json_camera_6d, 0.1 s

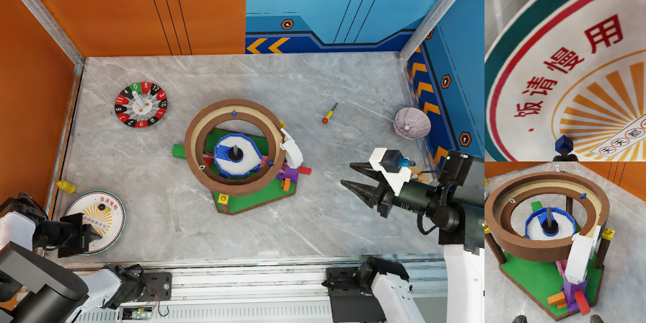R 228 28 593, -77 -31 57, 53 -79 29, 38. L -403 207 782, 25 30 92, -16 -93 34, 3. Camera 837, 0 -36 -93
{"right": {"position": [0.228, 0.028, 0.593], "rotation": [-0.358, -0.525, -0.772, 0.535, -0.793, 0.291], "gripper": 0.038}, "left": {"position": [-0.403, 0.207, 0.782], "rotation": [-0.955, 0.235, 0.182, -0.163, -0.925, 0.342], "gripper": 0.003}}

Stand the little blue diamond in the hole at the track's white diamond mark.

{"right": {"position": [0.224, 0.023, 0.592], "rotation": [-0.329, -0.551, -0.767, 0.535, -0.778, 0.330], "gripper": 0.037}, "left": {"position": [-0.403, 0.205, 0.778], "rotation": [-0.955, 0.235, 0.181, -0.163, -0.925, 0.342], "gripper": 0.000}}
